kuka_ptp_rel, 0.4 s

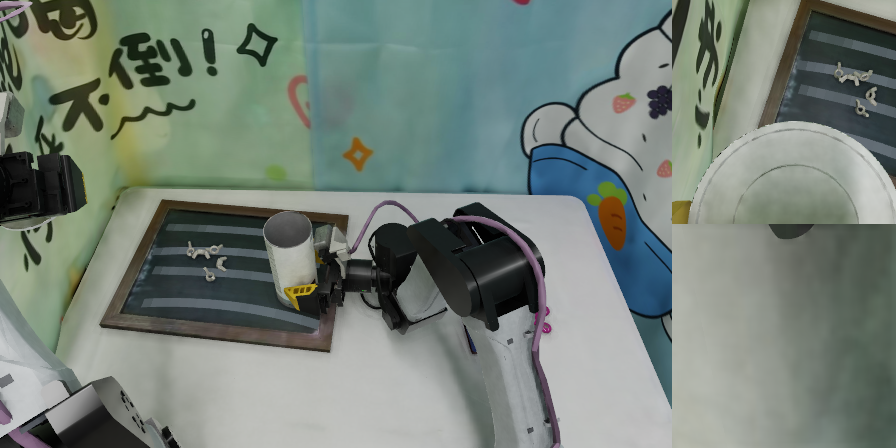R joints 28 131 51 73 -59 -6, 336 106 64, 5 100 -7, 100 -5 0, 75. L joints 43 74 104 -88 16 22, 215 366 353, 57 14 -81, 27 -96 2, 78. Camera -118 -2 726, 65 5 -76, 7 -100 -1

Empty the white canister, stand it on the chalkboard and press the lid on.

R: PTP_REL {A1 -0.24, A2 0.29, A3 0.11, A4 0.46, A5 -0.03, A6 0.26}
R: GRIP(33.5)
L: GRIP(66.8)
